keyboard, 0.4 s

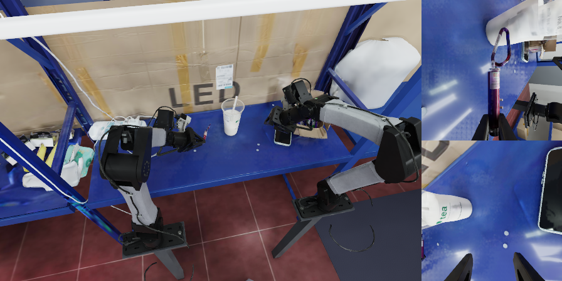R 240 680 616, -35 82 45, 88 45 -15, 47. L -42 734 570, 78 54 31, 59 -80 -8, 11. Camera 815, 0 79 62, 100 1 0

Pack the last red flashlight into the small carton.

R> a45 f3 s26 i4 q1 j14 z14 L> d29 r11 s28 k1 e2 l15 x11
